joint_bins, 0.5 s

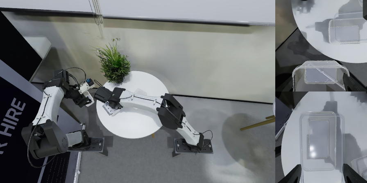R joints 69 128 111 -56 11 26, 212 151 85, 28 20 -94, 66 -75 3, 71. L joints 14 72 56 -62 21 63, 243 307 136, 27 -30 -91, -77 -63 -2, 77. Camera -132 -14 886, 48 3 -87, 2 -100 -2

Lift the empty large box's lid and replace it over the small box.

119 69 50 147 127 121 182 60 107 121 136 111 60 196
